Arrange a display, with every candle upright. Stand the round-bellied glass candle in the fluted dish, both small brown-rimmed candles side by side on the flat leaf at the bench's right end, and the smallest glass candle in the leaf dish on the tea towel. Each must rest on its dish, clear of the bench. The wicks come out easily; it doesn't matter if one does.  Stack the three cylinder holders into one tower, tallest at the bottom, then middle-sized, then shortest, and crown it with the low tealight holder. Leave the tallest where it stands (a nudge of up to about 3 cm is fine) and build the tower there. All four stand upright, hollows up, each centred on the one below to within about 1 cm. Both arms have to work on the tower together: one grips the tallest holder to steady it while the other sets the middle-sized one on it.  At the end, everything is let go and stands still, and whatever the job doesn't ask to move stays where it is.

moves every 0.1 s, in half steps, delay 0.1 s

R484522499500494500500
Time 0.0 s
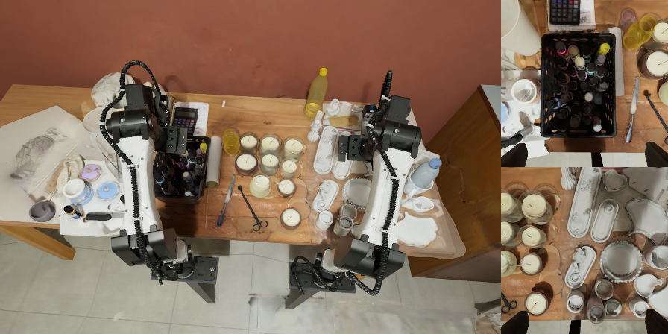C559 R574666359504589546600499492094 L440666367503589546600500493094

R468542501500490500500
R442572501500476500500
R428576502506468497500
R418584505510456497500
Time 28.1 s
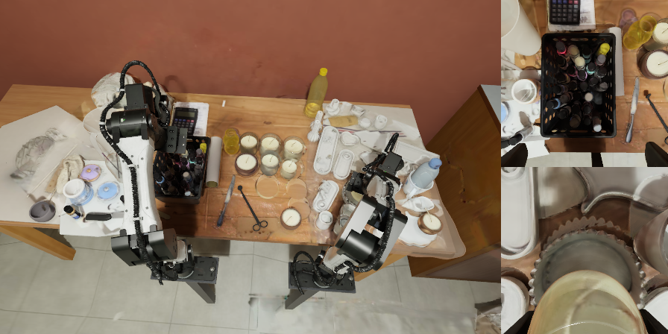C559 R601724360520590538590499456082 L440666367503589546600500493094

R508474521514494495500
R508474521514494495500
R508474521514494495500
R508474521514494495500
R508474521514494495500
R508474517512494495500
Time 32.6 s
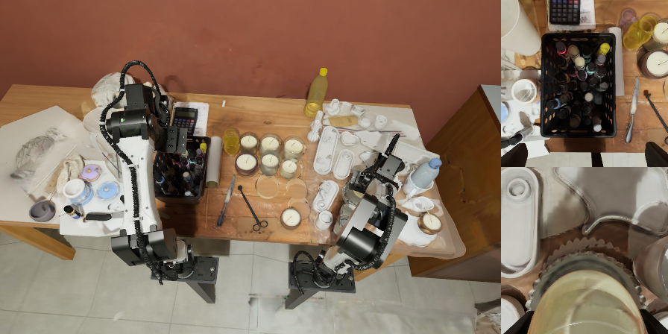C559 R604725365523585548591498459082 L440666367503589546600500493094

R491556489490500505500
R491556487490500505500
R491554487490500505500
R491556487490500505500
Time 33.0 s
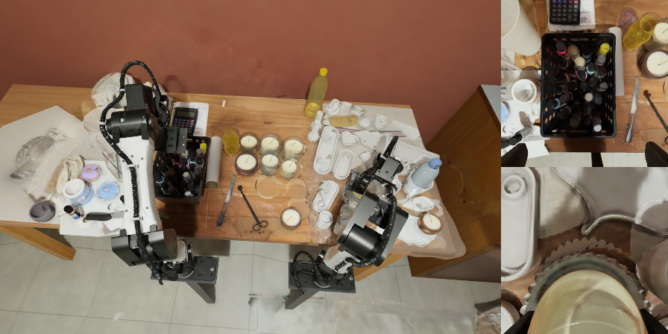C559 R604728365523584548591498459082 L440666367503589546600500493094

R491552487490500505500
R491546487490500505500
R491540487490500505500
R491540487490500505500
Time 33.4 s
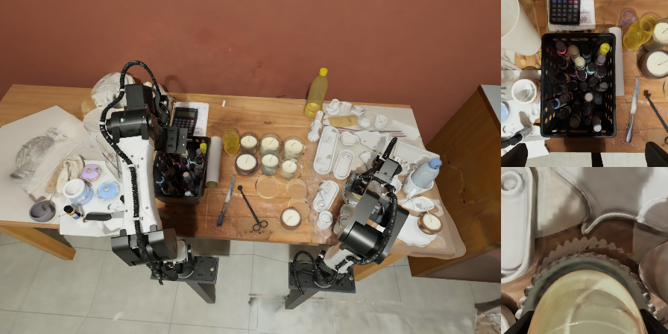C559 R604729365524584548591498459082 L440666367503589546600500493094

R489540485491500507500
R489542485489500507500
R488542483489500507500
R488542483489500507500
R488540483489500507500
R488540483489500507500
R488540483489500507500
R488540483489500507500
R488540483489500507500
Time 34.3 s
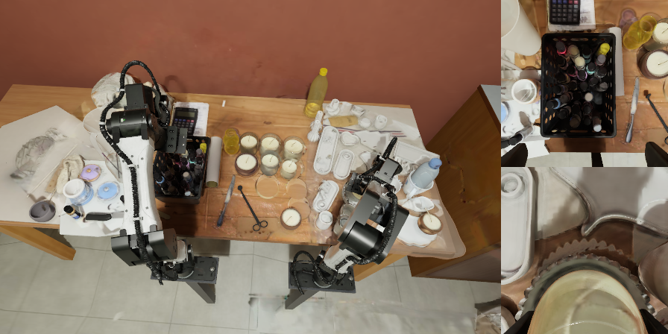C559 R604730365523584548591498459082 L440666367503589546600500493094

R489536485490500505500
R491526489492500505500
R495510494
R498510496
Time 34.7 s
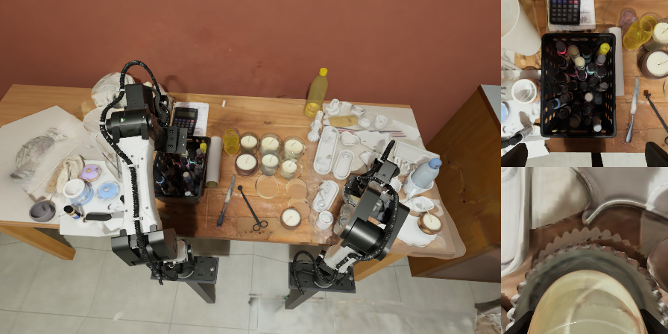C559 R603733364522586546591499459082 L440666367503589546600500493094

R498510496
R495510494
R496510496
R497510494
R498510496
R497510494
R498510496
R496510496
R496510496498500500514
R498510496498500500513
R495510494496500502509
R491514489494500505500
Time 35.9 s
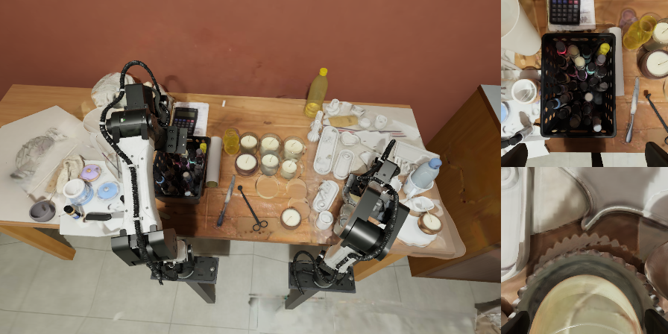C559 R604732365523585548591498459093 L440666367503589546600500493094

R491516485492500505500
R491516485492500505500
R488502483492500505500
R486488479492500505500
R486474475492500505500
R484460473492500505500
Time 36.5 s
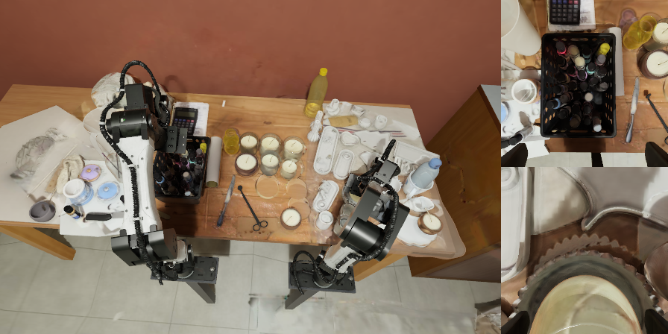C559 R603732364523585547591498459093 L440666367503589546600500493094

R486450475494500503500
R488448475494500505500
R486452473492500505500
R485454471490500505500
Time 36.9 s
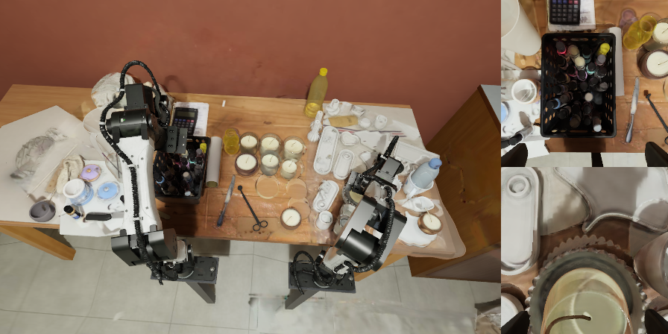C559 R603724363524584548591498459093 L440666367503589546600500493094

R481446468491500507500
R479436464491500507500
R458434454489498507500
R435438445487494507500
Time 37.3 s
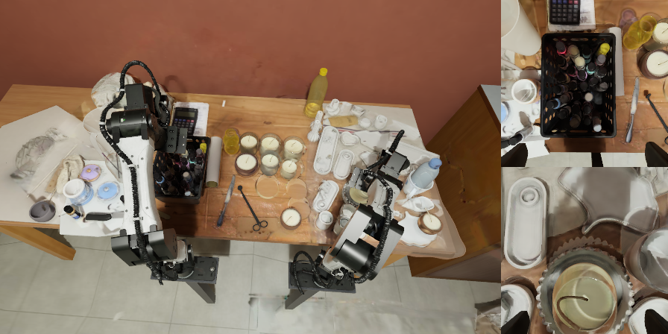C559 R602714362524584549591498459093 L440666367503589546600500493094

R395456429481488510500
R366472419475484510500
R350488411471482511500
R349504401467486509500
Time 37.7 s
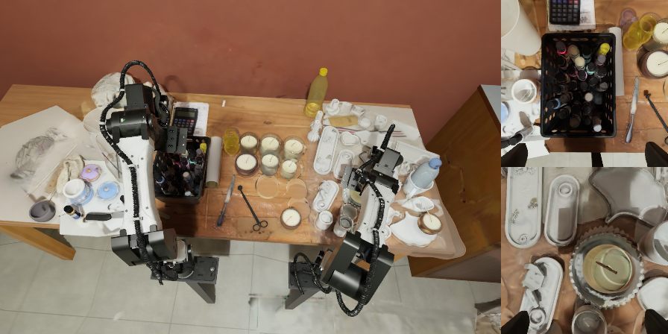C559 R584704356516585551596498472093 L440666367503589546600500493094

R354524394461488509500
R360538390459492508500
R370546389456496504500
R378548390460498500500
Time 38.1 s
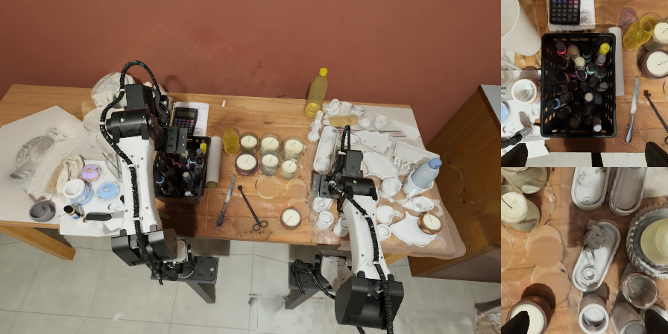C559 R556704347503590544600501491093 L440666367503589546600500493094

R395552399464504497500
R412558409469510493500
R450568434475516490500
R476576456479520488500
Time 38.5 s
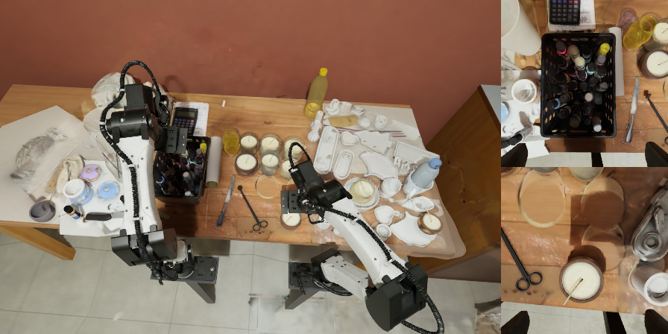C559 R533710336495594533600504504093 L440666367503589546600500493094

R508574479487522487500
R518564496495518488500
R520540500499512488500
R522524498499510488500
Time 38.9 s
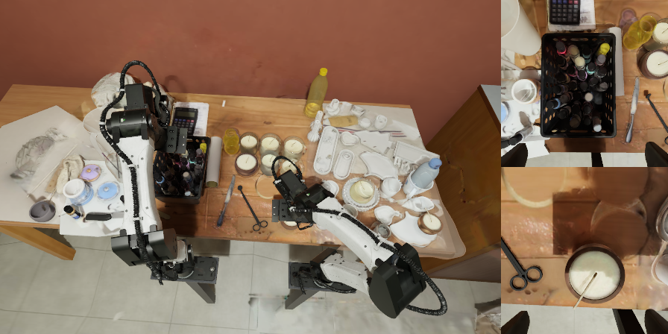C559 R532720334499596527600502497093 L440666367503589546600500493094

R522512496499508488500
R525510490497508488500
R525512486495506486500
R527512484495506484500
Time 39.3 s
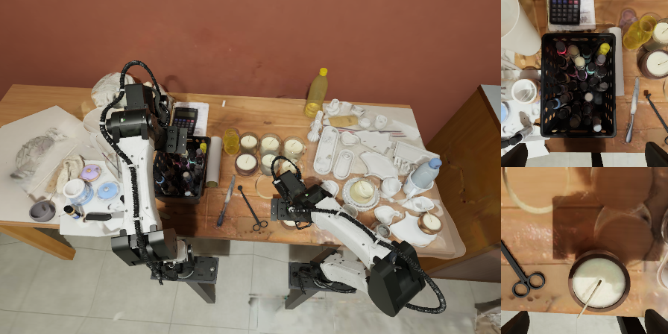C559 R531720336497596529600504496093 L440666367503589546600500493094

R527512484495506484500
R529512483495506484500
R529512485495506486500
R529512485495506486500
R529512483495506486500
R526514482495506484500
R526514482493506485500
R538530477490508481500
R550548474488510475500
R548546474488510475500
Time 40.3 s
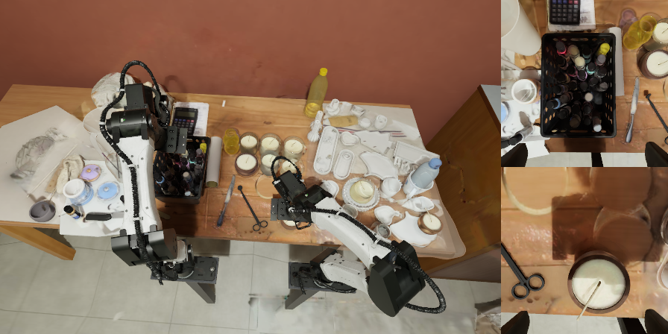C559 R532722335499596528600502495093 L440666367503589546600500493094

R540532478490508479500
R531528489495508484500
R530538493495508486500
R532550493495508484500
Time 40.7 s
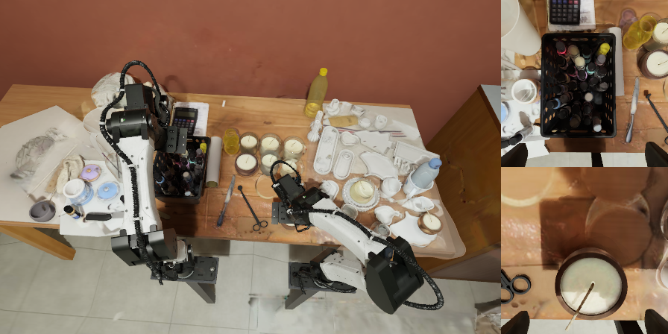C559 R534726335502596526600500494093 L440666367503589546600500493094

R530552495495506484500
R528550498497504486500
R528548502497504486500
R526544500497504486500
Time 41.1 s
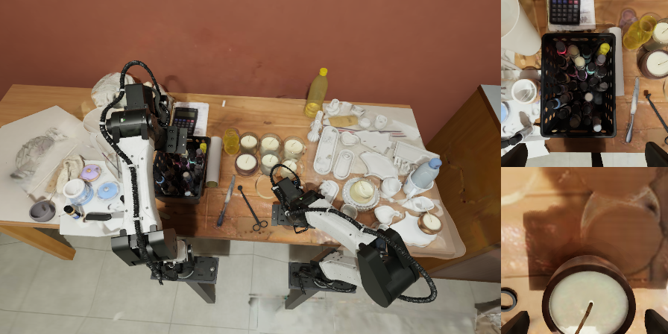C559 R534733335503597525600499493093 L440666367503589546600500493094

R524540500497502486500
R516526501499500492500
R510514501500500496500
R512508497
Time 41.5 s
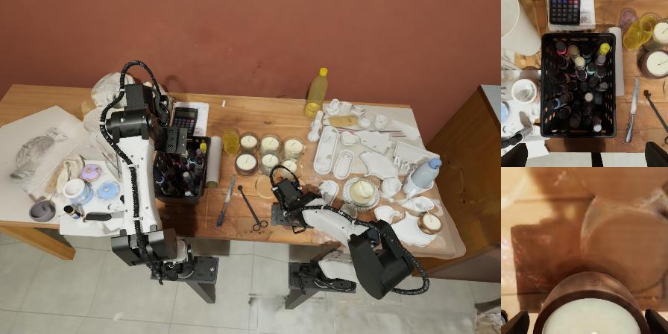C559 R534737338502596528600500492093 L440666367503589546600500493094

R515508489495500492500
R519510482491500491500
R520512480491500491500
R520512478491500491500
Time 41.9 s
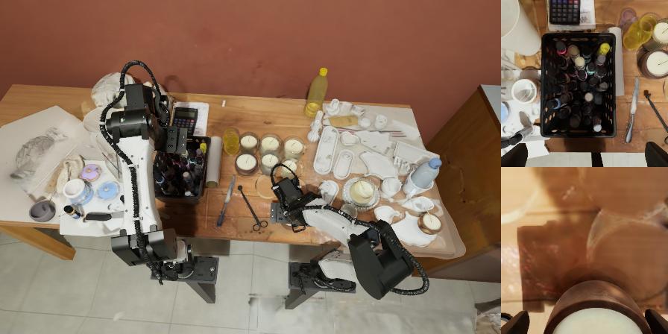C559 R533737339501596529600501493093 L440666367503589546600500493094

R520512478489500491500
R520512476489500491500
R520512476489500489500
R520512476489500489500
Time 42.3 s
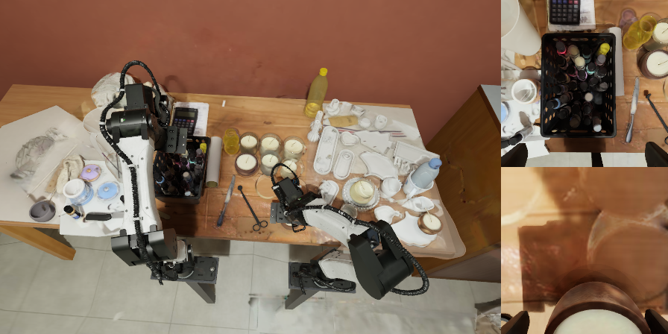C559 R533737340501596529600501493093 L440666367503589546600500493094

R520512476489500489500
R520512476489500489500
R520512476489500489500
R520512476489500489500
R520512478491500491500
R516508480493500491500
R520510478491500491500
R524512474489502489500
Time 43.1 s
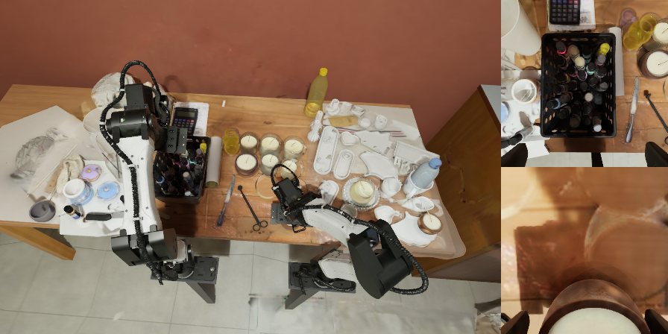C559 R534737339502596528600500493093 L440666367503589546600500493094

R522512476491502489500
R520510478491502491500
R517510482493502491495
R517508486495502492495
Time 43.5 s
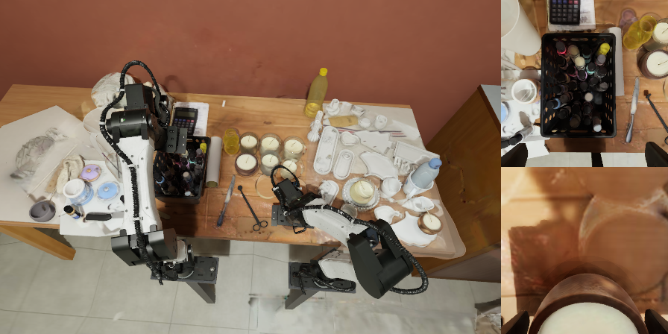C559 R535738337503597525600498493092 L440666367503589546600500493094

R515506487495502492490
R515506489497502492490
R513504489497502492490
R513504489497502494490
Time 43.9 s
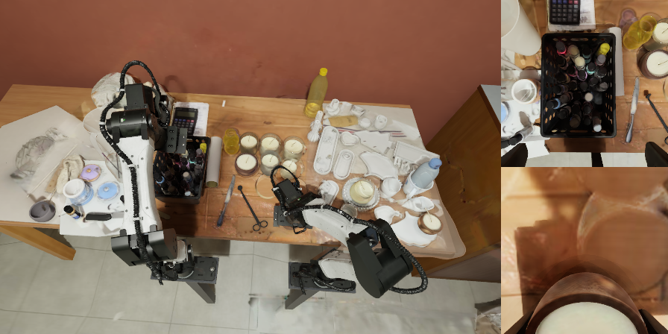C559 R535738337504597525600498493078 L440666367503589546600500493094

R515504491497502494490
R515504491497502492490
R513504489497502494490
R513504489497502494495
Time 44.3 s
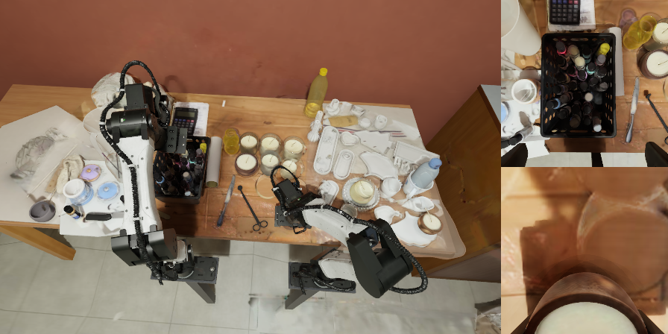C559 R535738337504597525600498493073 L440666367503589546600500493094

R513504489497502492495
R513504489497502494495
R513504489497502494505
R515504491497502492500
R513504489497502492500
R513504489497502494500
R515504491497502494500
R515504491497502494500
R513504489497502494500
R513504489497500494500
R513504489497502492500
R513504489497502492500
R513504489497502494500
R515504491497502494500
R515478491497502492500
R513452489497502494500
R523410488497512494500
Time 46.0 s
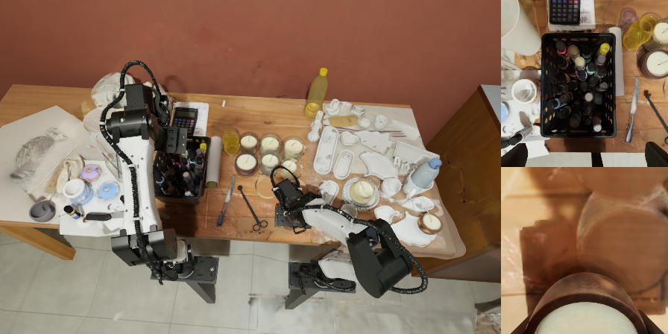C559 R536738335505597522600496493073 L440666367503589546600500493094

R526370498502522496500
R552362499506536497500
R583378487502548496500
R628408469495562492500
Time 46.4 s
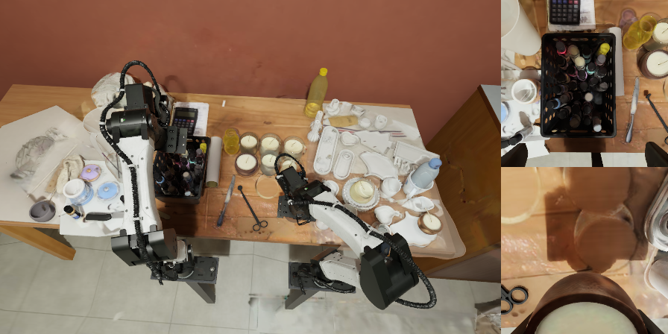C559 R540719338505597525598499481073 L440666367503589546600500493094

R647422461493570493500
R655438462497576494500
R653448464499574494500
R650462467500574496500
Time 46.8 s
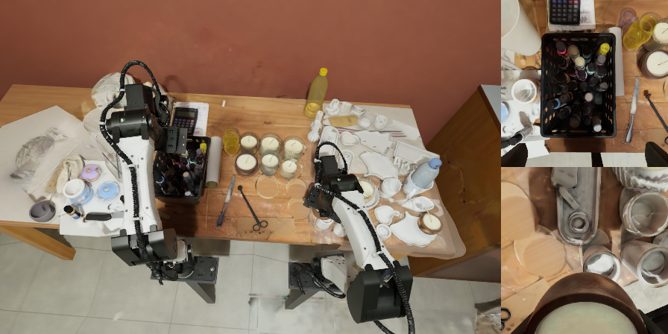C559 R565711334517597517580497440073 L440666367503589546600500493094

R648468473502574496500
R649478481504576498500
R649488487504576498500
R652496493508574495500
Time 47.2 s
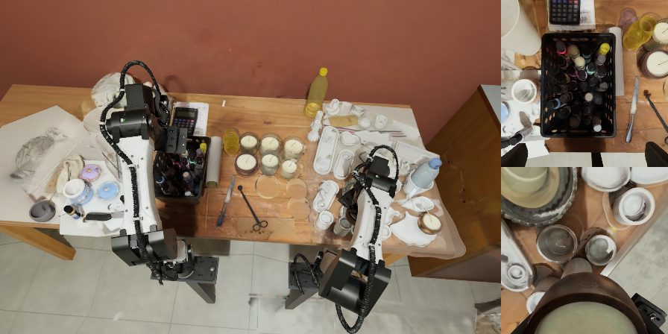C559 R586709328521598505548494413073 L440666367503589546600500493094

R657498500511574493500
R661502504513572489500
R663508504513572487500
R651514505513564485500
